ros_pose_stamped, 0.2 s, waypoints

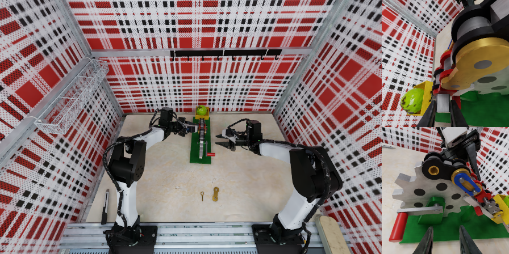R 400 -88 155, 25 92 -28, 94 -17 28, 31. L 491 33 163, 31 -89 -33, -68 4 -73, 18. Camera -50 52 806, 64 0 -77, -1 -100 -1
right_pose: {position: {x: 0.4001, y: -0.0881, z: 0.1546}, orientation: {x: -0.557, y: -0.576, z: -0.524, w: 0.288}}
right_gripper: {position: 0.0314}
left_pose: {position: {x: 0.4908, y: 0.0326, z: 0.1632}, orientation: {x: 0.396, y: -0.714, z: 0.569, w: 0.098}}
left_gripper: {position: 0.0176}

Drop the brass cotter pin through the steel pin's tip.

right_pose: {position: {x: 0.3713, y: -0.0913, z: 0.1523}, orientation: {x: -0.649, y: -0.521, z: -0.450, w: 0.323}}
right_gripper: {position: 0.0304}
left_pose: {position: {x: 0.4900, y: 0.0314, z: 0.1615}, orientation: {x: 0.401, y: -0.715, z: 0.564, w: 0.105}}
left_gripper: {position: 0.0026}
